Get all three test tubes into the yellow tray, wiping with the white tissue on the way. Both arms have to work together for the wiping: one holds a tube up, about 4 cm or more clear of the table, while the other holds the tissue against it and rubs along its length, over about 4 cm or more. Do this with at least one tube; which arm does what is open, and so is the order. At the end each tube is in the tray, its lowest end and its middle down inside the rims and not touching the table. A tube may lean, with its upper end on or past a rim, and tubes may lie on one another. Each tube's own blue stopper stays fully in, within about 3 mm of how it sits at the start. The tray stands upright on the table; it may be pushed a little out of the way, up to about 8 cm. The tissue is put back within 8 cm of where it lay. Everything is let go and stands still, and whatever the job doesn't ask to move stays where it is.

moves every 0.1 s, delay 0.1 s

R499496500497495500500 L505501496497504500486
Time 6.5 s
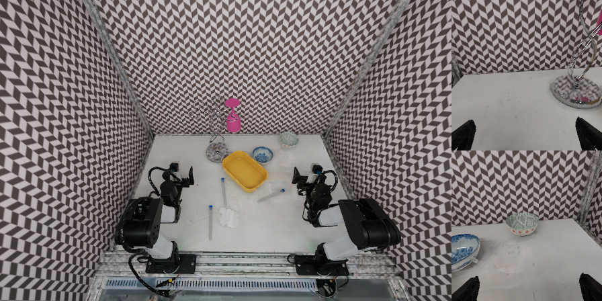C552 R588691371509509599600500491094 L441690377512511599599502488094

R498492499495491500500 L510502492494508501486
R494492498492484500500 L517503486490514501492
R489495498489479499500 L522504482487518502500
R483506498485474498500 L525510479483521504500
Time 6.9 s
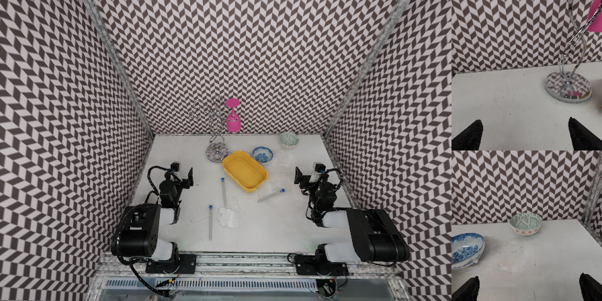C552 R589687370501511599600501499094 L444689374519516597598501481080

R479514495483472497500 L527515478481522505500
R477517493482471497460 L528516479480523506500
R476516491483470496460 L528516478481524506500
R477513490484470496471 L527515476481524507500
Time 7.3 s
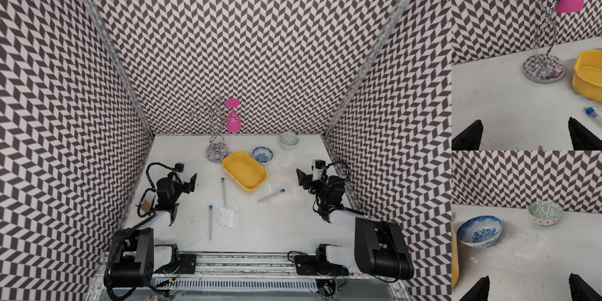C552 R586689369480526594598500521065 L452691369536531588592502462080

R477511489486470495491 L527513475482524507500
R478511487486470494495 L527510474483524508500
R478514486486471494500 L528509473484524509500
R479516485485471493500 L528508471485524510500
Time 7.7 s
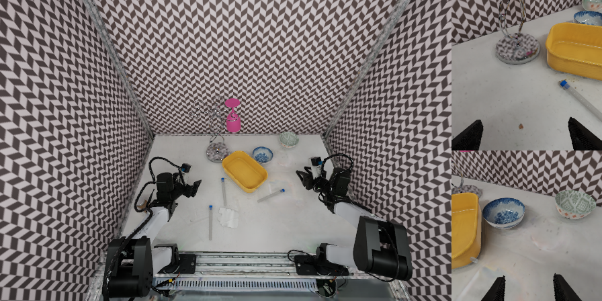C552 R582691367458538582589499546046 L459695363550548572582500443080

R480517483485471493500 L529508470485525510500
R481516482486471492500 L528506470486524511500
R482516480487472492500 L527507471487524512500
R482516479488472492500 L526509470487524512500
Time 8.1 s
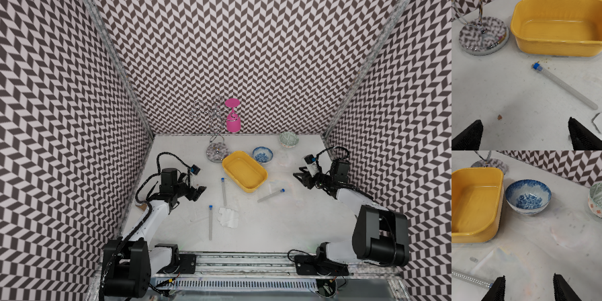C552 R578694366443552564574498567046 L468697356557562553568500426080

R482515478488472492500 L524510470487523513500
R482513478489472491500 L522509471488522514500
R480511477489471491500 L520507472489522515500
R481511477490471490500 L518507473490521516500
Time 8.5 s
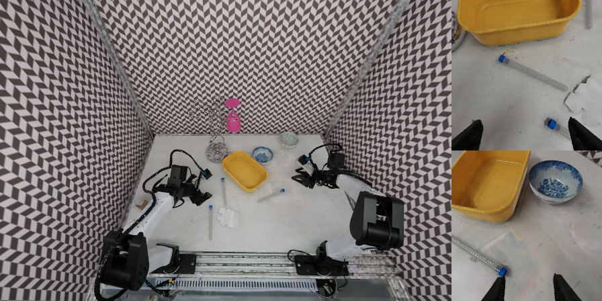C552 R576698363436563545556498583046 L477699348559574531548499413080

R483512477490472489500 L517508473491521517500
R486514476490473488500 L517508473492520517500
R487514475490474487500 L516508474493520518500
R488513476491474487500 L515507475494520518500
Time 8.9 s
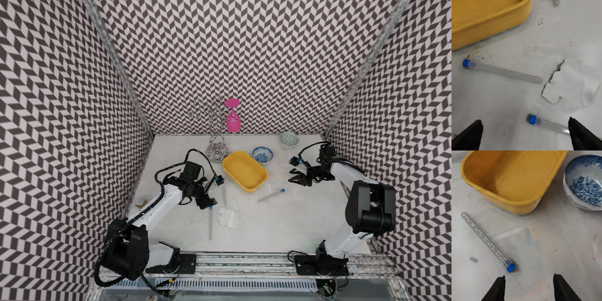C552 R572701361435572525532496595046 L484702340551585513528498404080

R489513476492474486500 L514506476495520518500
R490512477493474486500 L513506476497519518500
R491513477493474485500 L512507476497519519500
R492512477494474485500 L512508476498519519500
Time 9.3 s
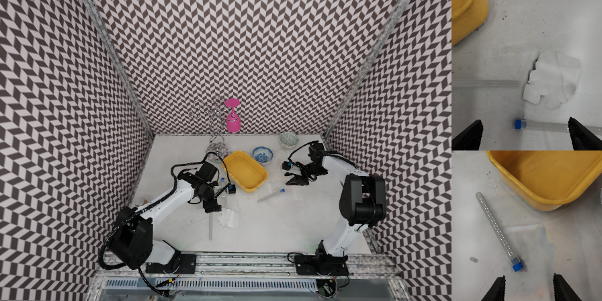C552 R568705358442581508506495600046 L491704332538592501506498400080

R493513478494475485500 L512509478499519519500
R494513478495475485500 L512513478500519519500
R496513479496476486500 L511515480501518519500
R499509481496482489500 L505511486501513515500
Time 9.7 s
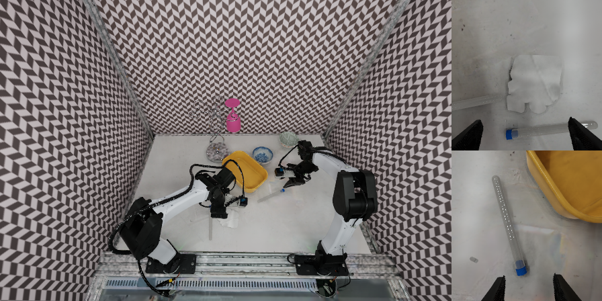C552 R565709356454589496481495598046 L498708325521598494485498401080

R501509483495487492500 L499512493501507510500
R502508485495490494500 L496513497501504506500
R501509486494492495500 L497515498500502505500
R500508486494493496500 L497518497499502505500
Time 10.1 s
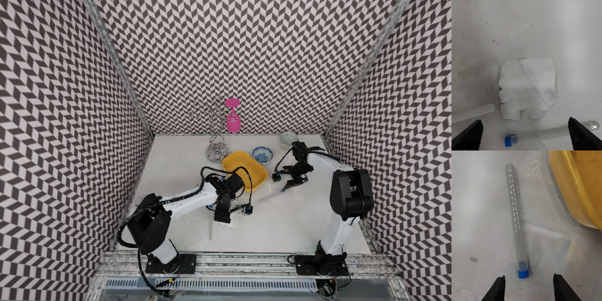C552 R565711354462592492468495595046 L500712322512599495477498403080

R500507487495494496500 L497517495499502504500
R500507488495495497500 L497514495499502503500
R500507488495495497500 L497513495499502503500
R500508487494496497500 L498513495499503503500
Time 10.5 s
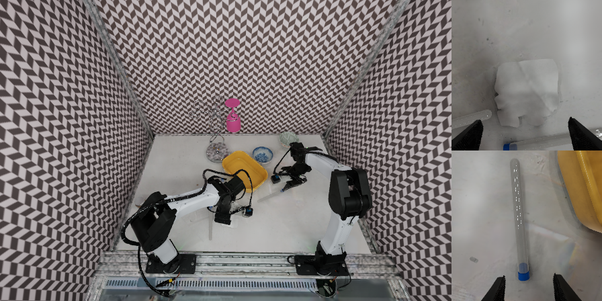C552 R565713354464593491464496593046 L500716322510599496476498403080

R499509487494496497500 L498514494498503504500
R500508486494496498500 L497511494498502503500
R500506486494497498500 L497508495498501503500
R501505486494498498500 L496505495498501503500
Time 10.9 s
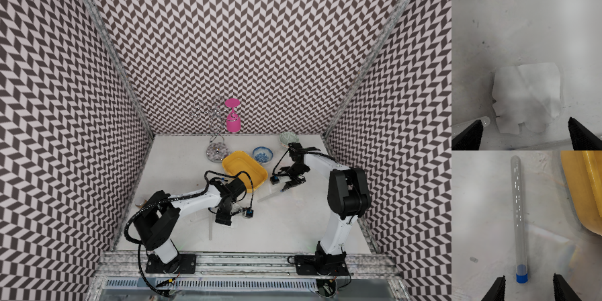C552 R564714354466594491462495592046 L500719322510599496474498403080

R501505486493498499500 L496504495498501503500
R501505486493498499500 L495505495498501503500
R501505486493498499500 L495504495498501503500
R501504486493498499500 L496504495498501503500
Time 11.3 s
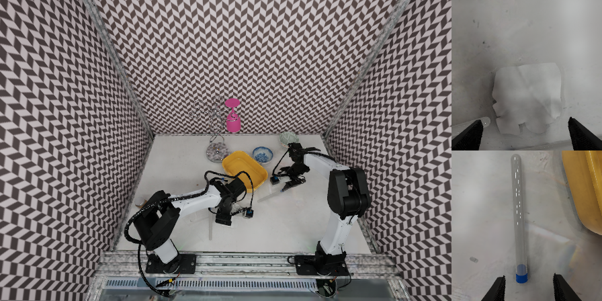C552 R565714354466594491461495592046 L500719322510599496474499403080

R501504486493499499500 L495505494498501503500
R501504486493499499500 L495504494498501503500
R501504486493499499500 L495505494498501503500
R501504486493499499500 L495504494498501503500
R501504486493499499500 L495504494497501503500
R501504486493499499500 L495504494497501503500
R501504486493499499500 L495504494497501503500
R500503487494499499500 L495504494497501503500
R500501491496499499500 L495504494497501503500
